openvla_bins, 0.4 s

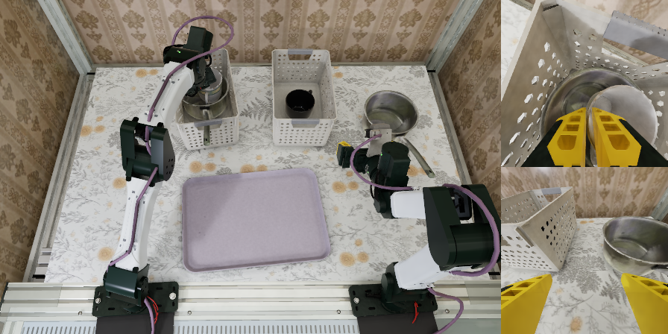R 302 -61 1024, -12 -60 79, 99 -7 10, 94. L -161 -244 1113, -12 -2 99, 89 -44 9, 7. Camera 956, 0 -48 -88

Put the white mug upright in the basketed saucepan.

128 128 128 128 128 128 255 128 129 128 127 127 129 0
